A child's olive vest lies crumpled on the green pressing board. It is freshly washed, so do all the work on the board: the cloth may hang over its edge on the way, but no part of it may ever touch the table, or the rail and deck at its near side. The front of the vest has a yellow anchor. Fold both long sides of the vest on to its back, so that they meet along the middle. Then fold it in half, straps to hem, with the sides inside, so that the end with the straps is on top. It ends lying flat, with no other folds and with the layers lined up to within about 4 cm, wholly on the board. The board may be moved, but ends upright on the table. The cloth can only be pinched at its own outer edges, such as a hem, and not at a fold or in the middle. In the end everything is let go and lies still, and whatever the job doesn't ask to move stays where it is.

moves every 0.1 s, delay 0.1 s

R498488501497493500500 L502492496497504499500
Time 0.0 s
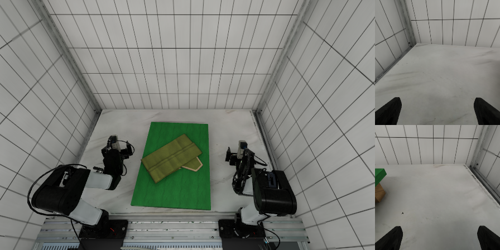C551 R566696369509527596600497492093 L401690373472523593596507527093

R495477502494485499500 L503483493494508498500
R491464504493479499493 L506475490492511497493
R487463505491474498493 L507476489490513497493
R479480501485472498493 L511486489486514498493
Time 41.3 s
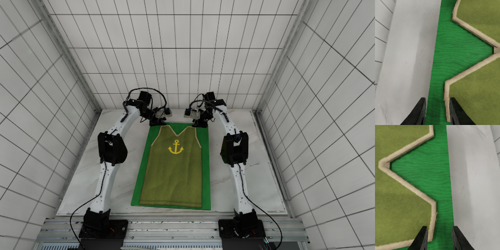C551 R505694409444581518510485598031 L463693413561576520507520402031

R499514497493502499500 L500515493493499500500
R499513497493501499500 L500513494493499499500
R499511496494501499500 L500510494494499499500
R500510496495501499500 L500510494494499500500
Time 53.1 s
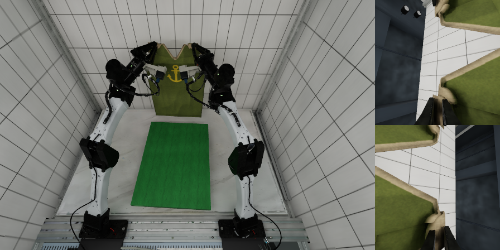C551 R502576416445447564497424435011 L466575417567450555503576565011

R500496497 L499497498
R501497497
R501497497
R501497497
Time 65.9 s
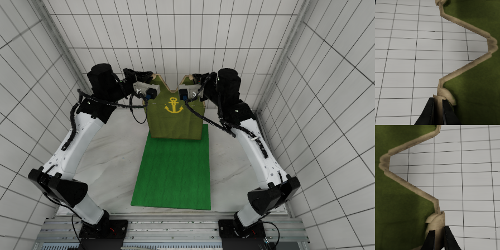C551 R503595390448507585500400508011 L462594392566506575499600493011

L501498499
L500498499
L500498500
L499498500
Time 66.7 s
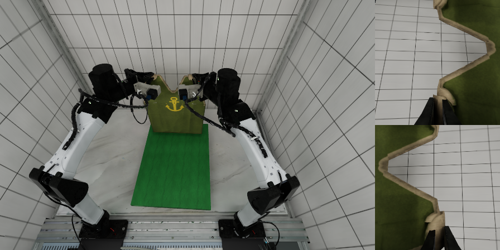C551 R502595390447506585500400507011 L463595392567507574499600492011

L499498500
L499498500
L499498500
L500498500
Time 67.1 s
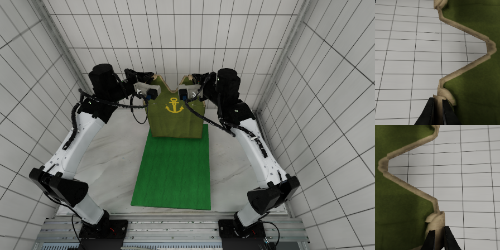C551 R502595390447506585500400507011 L463595392567507574499600492011

L499498500
L500498500
hold
L500498500
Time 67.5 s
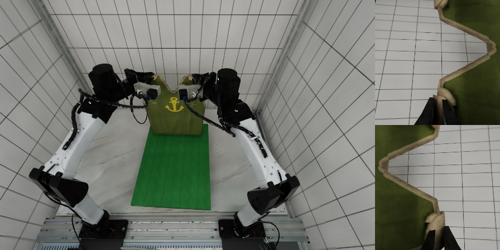C551 R502596390447506585500400507011 L463595392567507574499600492011

hold
hold
R499503488498500500490 L499502488499499500490
R499506476496500500490 L498506476497499500490
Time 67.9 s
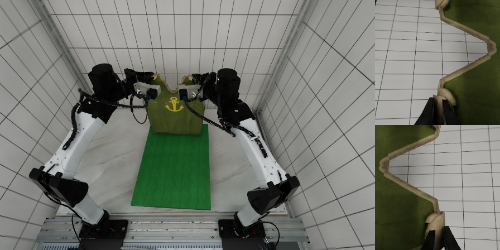C551 R502596390447507585500400508011 L463594392567506574499600492011

R499508467495500500490 L498512468495499500490
R502503461497501501490 L497510463495499500490
R506503465497502502490 L495511467495499500490
R506509472496502502490 L495518474494499500490
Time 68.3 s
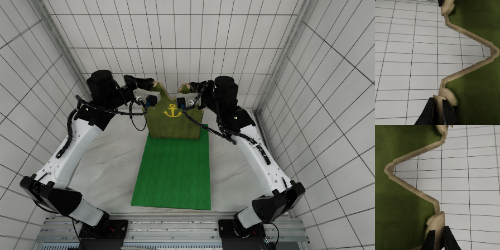C551 R500601381445512583499401513011 L463597383568508573499599489011

R505516479495502501490 L496528480493498501490
R504520482495502501490 L497533482492498501490
R503520478496502501490 L498532479494498501490
R503516473499502502490 L496527475496499500490
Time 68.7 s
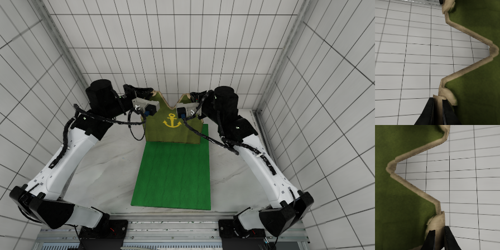C551 R500611375446519582498402521011 L463607377567515573498598481011

R503513467501502502490 L496525468
R504512465502502503490 L495524465500499499490
R505504475502503503490 L496517473
R505509480502503503490 L496520478500498499490
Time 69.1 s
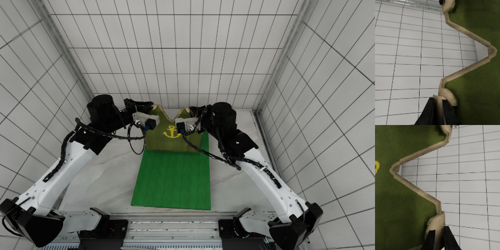C551 R500619366445521581497403523011 L463615369568518571498598478011

R505516482501504503490 L496527481
R504523481500503502490 L496535481498498500490
R504524482502503502490 L496538481
R504523485504503503490 L497537483
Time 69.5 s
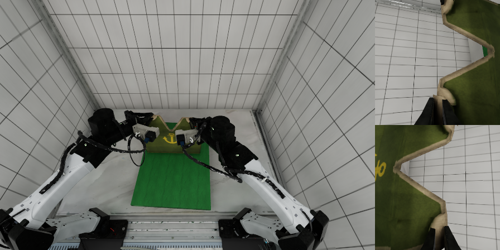C551 R500628360445523581497403525011 L462623362568518571498597477011

R504522486504503503490 L497536485
R503520484505502503490 L497535482503498499490
R503517481506502504490 L496531480505498499490
R504508484506503504490 L496522482505498499490
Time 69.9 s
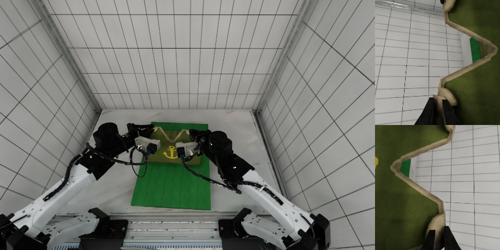C551 R500642353445523581496403525011 L462638356568519571497597476011

R503506479506503504490 L495518478505498499490
R503505476506503504490 L495518474505498499490
R504504480505503503490 L496517477503498499490
R506507480504504503490 L495521477502498500490
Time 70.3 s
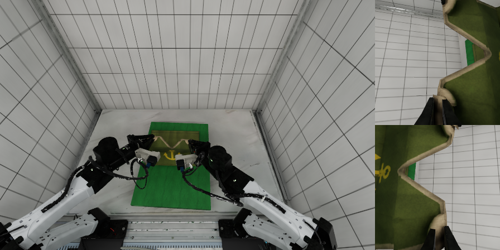C551 R499648344444520580496402522011 L462644347569516571498598480011

R506510479504505503490 L495524477502497500490
R504517473504504502490 L494532472501497500490
R505516475504504502490 L493532473501497500490
R507510483504506503490 L493525479502496500490
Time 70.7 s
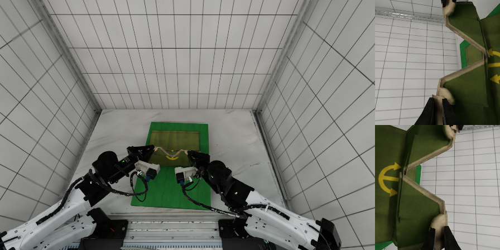C551 R498654337443518580496402519011 L462649340569514571498598482011

R508506488504506503490 L493521485502496500490
R508503491503506503490 L494519488501496500490
R507502492503505503490 L493518491501496501490
R506501494502505503490 L494517492500496501490
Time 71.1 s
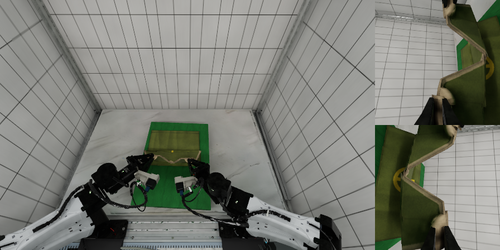C551 R498659331444516581496401517011 L462654334569512572499599484011

R506501495502504503490 L494516494500497501490
R506500496502504503490 L495515494
R506500496502504503490 L495516494
R505499495501503503490 L496516493
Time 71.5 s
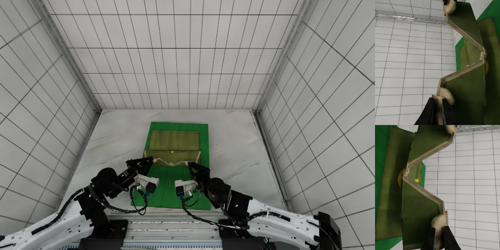C551 R499662329445515582497401515011 L461656331568511572499599485011

R504499496501503502490 L496515495
R504497498501503502490 L496513497
R504497500501503502490 L496511499
R505497501501503502490 L496511499
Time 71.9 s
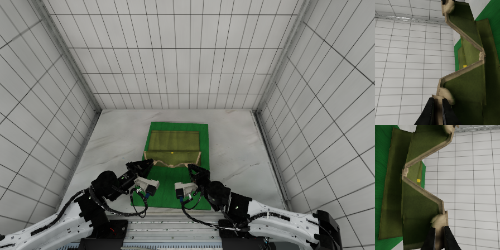C551 R499662327445514583497401515011 L461658330568511572499599486011

R504497501 L496511499
R503497501 L497511499
R503496501 L498509499
R503497500 L499505499
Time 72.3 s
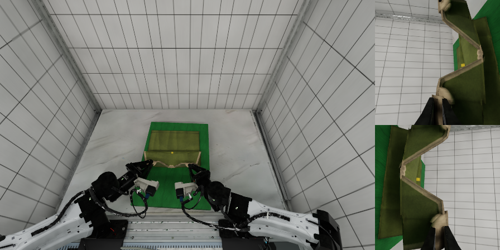C551 R499662327446513583498401514011 L460660330567512573499599485011

R502497500
hold
hold
hold
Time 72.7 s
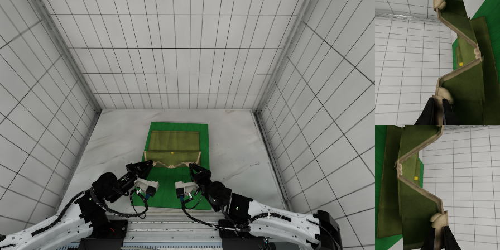C551 R500661328447512584499401514011 L460660330567512573499599485011

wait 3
R500483512 L500482512
R501466524498499500490 L501465524
R501448534 L502446534500500499490
R498442535498497500490 L505439537
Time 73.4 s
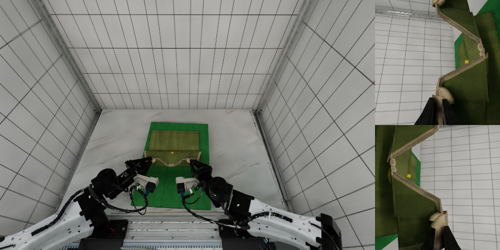C551 R502651335451510586503401514011 L459652336564511576500599485011

R494451531497494497490 L506443533499504501490
R493458531496493495490 L506449532497505502490
R494459531497493495490 L506451531497505502490
R495457531497493496490 L505451532497505502490
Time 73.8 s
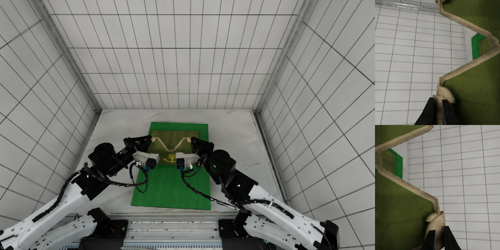C551 R502636346451512587504401516011 L460636348564511576502599484011

R496454532498493496490 L505454533497505503490
R496455533498494496490 L504454534497505503490
R496458534498494496490 L504456535497504503490
R497460535497494496490 L503457536497504503490
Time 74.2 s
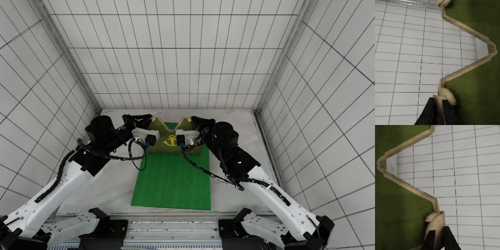C551 R501617361450512586504401516011 L462616363565511575502599484011

R498461536500495496490 L503460536501504503490
R499462536504495496490 L502462536504503503490
R498471528511495495490 L502471529511503503490
R498477522518496495490 L501475523517503503490
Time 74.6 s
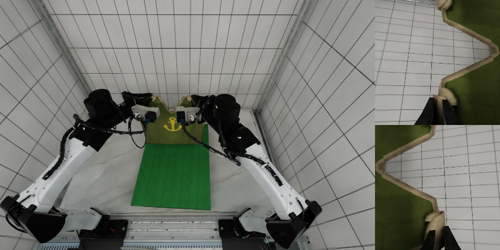C551 R502604373449509586503401512011 L463603375566508575502599488011

R498479518523496495490 L500478519523502502490
R498475518528497496490 L499472519528502501490
R499472526528498497490 L500471526529501501490
R500469532528498497490 L500470532528501501490
